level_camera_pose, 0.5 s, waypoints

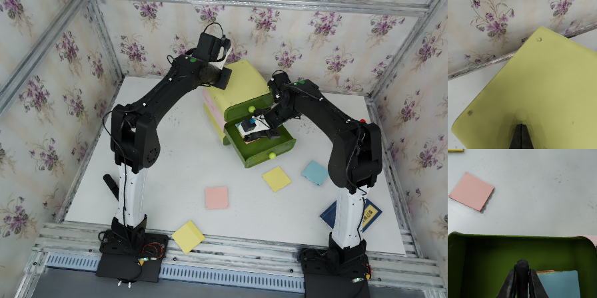R 97 719 531, -64 76 -9, -43 -25 87, 12. L 4 635 724, 33 68 66, 89 1 -45, 0. Camera 875, 1 83 56, 100 -2 0
R524680383436576491457475587012 L501659431533568566589501455000

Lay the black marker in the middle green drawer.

R521693382439579490457478588009 L500662430532572562589500454001
